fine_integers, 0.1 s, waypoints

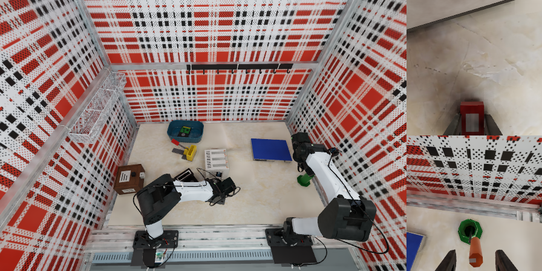R 252 -446 200, 13 -72 -68, -99 -16 -1, 38. L 190 21 18, 33 -8 -94, -23 -97 0, 21. Camera -138 87 896, 65 -1 -76, -1 -100 0
25219,-44630,20050,18949,-16153,8401,3827,19021,2082,1761,30342,-3600,5335,2096

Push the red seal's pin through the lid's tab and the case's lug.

25215,-44624,20036,19049,-16121,8415,3878,18983,2058,5140,30330,-3489,5373,0
